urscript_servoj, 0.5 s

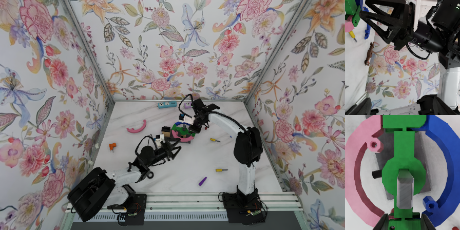R joints 28 116 102 -59 -13 -39, 383 -56 117, 13 32 -94, 94 -35 1, 35. L joints -40 72 16 56 20 -101, 237 32 198, 50 -86 1, 15 9 98, 68. Camera -128 70 892, 63 -1 -77, -1 -100 0
servoj([0.4915, 2.0315, 1.7728, -1.0326, -0.2263, -0.6861]) # right
rq_move(159) # right
servoj([-0.6936, 1.2650, 0.2804, 0.9818, 0.3524, -1.7609]) # left
rq_move(70) # left

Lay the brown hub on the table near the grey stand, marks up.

servoj([0.4882, 2.0115, 1.7668, -1.0390, -0.2266, -0.6818]) # right
rq_move(147) # right
rq_move(71) # left
